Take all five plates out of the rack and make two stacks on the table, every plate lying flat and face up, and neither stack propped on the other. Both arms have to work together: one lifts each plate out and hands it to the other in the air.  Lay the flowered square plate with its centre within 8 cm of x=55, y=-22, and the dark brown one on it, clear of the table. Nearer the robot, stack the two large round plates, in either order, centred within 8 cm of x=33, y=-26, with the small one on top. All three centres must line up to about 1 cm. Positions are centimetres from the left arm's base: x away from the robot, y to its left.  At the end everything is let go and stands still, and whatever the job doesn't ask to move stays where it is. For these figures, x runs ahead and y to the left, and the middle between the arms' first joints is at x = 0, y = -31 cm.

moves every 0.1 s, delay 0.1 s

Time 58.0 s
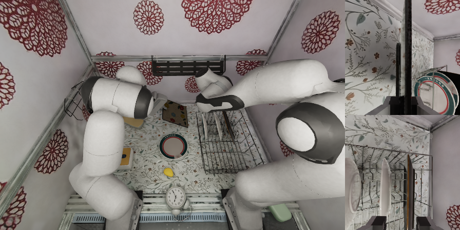C550 R569660395551586499586449501031e581557297 L487690425579561500561421501007e458578336

R506504498501500495500 L498503502501501503494
R504503498500500496500
R505504498500501495500 L498500501
R506505498500501494500 L498500501
R505505498500500494500
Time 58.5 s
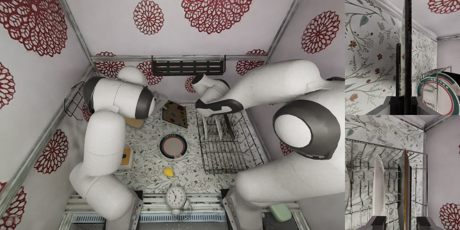C550 R571663393558581499581442500031e581557299 L487691425578563500563422500007e459579337

R504504499500500495500
R503502499
R502500500
R502498500
R502499500
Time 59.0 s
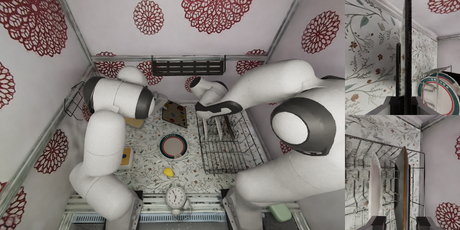C550 R572664393561579499579439501031e581557301 L486691425578563500563422500007e459579337

R502499500
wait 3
R507507500 L501510500
R514515499500500501500 L501519500
R516520499 L501521501
R514518500501500502500 L501515502
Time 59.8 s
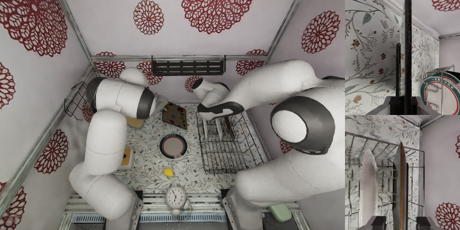C550 R577668392561579499579439500031e581557302 L487698425578563499563422500007e459581339

R509512500 L501508502
R507510500 L500509501
R507510500500500501500 L498512500
R507510501 L496513501
R512505501 L494513501
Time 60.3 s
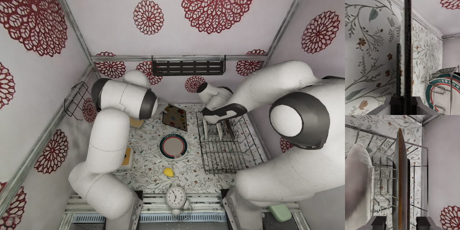C550 R581674392560580499580440500031e582558304 L486703425578563500563422500006e460585342

R513500501 L493514500
R508498501 L496509500
R507498500 L497507500
R507499499500499499500 L497507500
R510498499 L496510500
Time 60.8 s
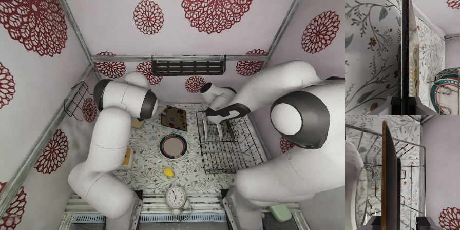C550 R586673393560580499580440500031e583558303 L484707425578563500563422500004e460588345

R506499500 L497507500
R505499501 L499503500
R506499501500500499500 L500502500
R509498500 L500502500
R508498500 L500502500
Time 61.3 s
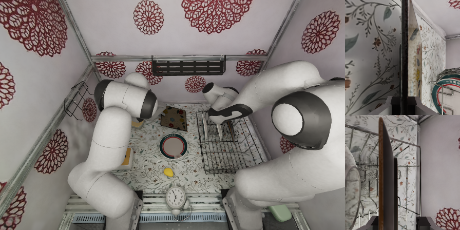C550 R589672393561579499579439500031e583557303 L483708425578562500562422500004e460589345

R505499500
hold
hold
hold
hold
R500500500500500500469 L499502499499499501540
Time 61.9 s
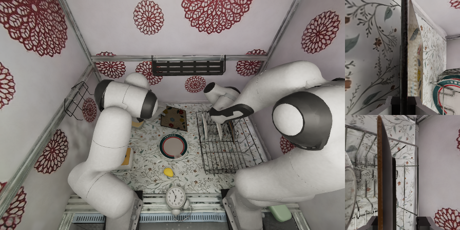C550 R591672393561579500579439500031e584557301 L483709425578563500563422500004e460589345

R500500500500500500469 L499503499499499503540
R498488497500500500484 L499503500500500504540
R497476495 L499501500500501503540
R495464492 L497501500500501503527
R495461491 L496502500500500503515
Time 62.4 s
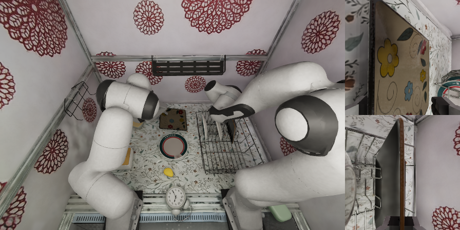C550 R590664391561579500579439500003e583556296 L483711425574567500567426500076e461589345

R494464490 L498502500500500504500
R493465491 L500502500499500503500
R494475494 L499501500
R492474494 L498501500500501502500
R491472492 L498501501
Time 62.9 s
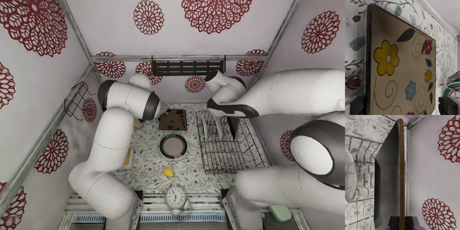C550 R587650387561579500579439500003e583556282 L482712425571570500570429501076e462589345

R488462490 L500500501500500502500
R490472492
R492477493 L499500500500500502500
R491474494 L498501500
R488462491 L498501500499501502500
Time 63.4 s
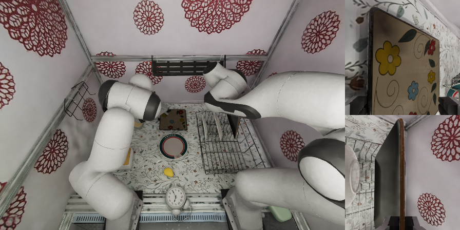C550 R583636384561579500579439500003e583557275 L482713425569573501572431501076e463589344

R490471492
R486479497499500505497 L494493501
R479480503499500510497 L488486500
R479475504500500510497 L486484499
R480487507500500512497 L486479496500500497500
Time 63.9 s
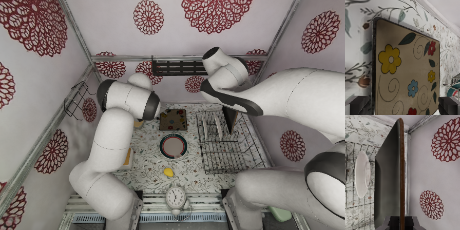C550 R574623383553585500585447500003e584557272 L478709426568573500573432501076e461587343

R478502512499500517497 L487475495500500494500
R474505518499500520497 L493470492500500488500
R474501519499500519497 L500471490500500483500
R473501517500500519497 L506475490500500482500
R473502516500500520497 L506475491501500482500
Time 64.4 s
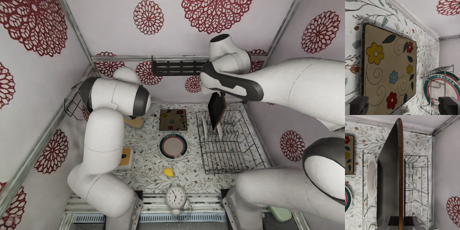C550 R562625391522598500598478500003e585556278 L476695422583556500556417501076e453580340

R474503517500499520497 L506472491501500482500
R474502518500499520497 L505472490500500482500
R473501517500500519497 L505474490500500482500
R472501517500500520497 L506473491501500481500
R472501517500499520497 L505474491501500482500
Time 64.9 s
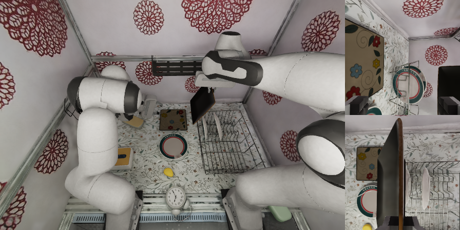C550 R548627400487599500599513500003e586556286 L480680418597525500525403500076e446578339

R474501517500499520497 L505473490500500482500
R473501518500500520497 L505473491500500482500
R474500516500500519497 L504475491500499483500
R483499510500500512497 L502485494500499490500
R489498506500500508497 L503487495501500492500
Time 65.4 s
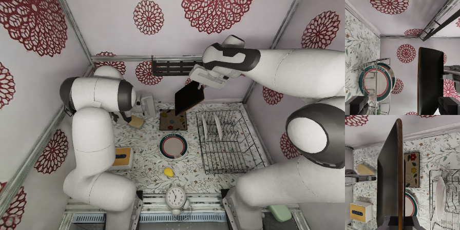C550 R537630408457590500590543500003e586556294 L482668413600496501496400501076e442577339

R490496505500500507497 L503485496501500491500
R489497505500499507497 L502486496500500490500
R491498506500499505497 L500491496500499493500
R493497503500500504497 L501494497500500495500
R496496501 L501495498500500496500
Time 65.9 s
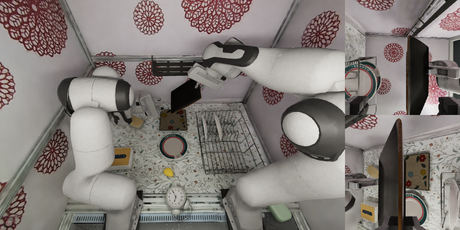C550 R534630410450586499586550500003e585556297 L484661412598483500483402500076e440577339

R498496500 L501494498500500496500
R497497500 L500494498500500495500
R497497500 L501493497500500495500
R498497500 L501494498500499496500
L500498499
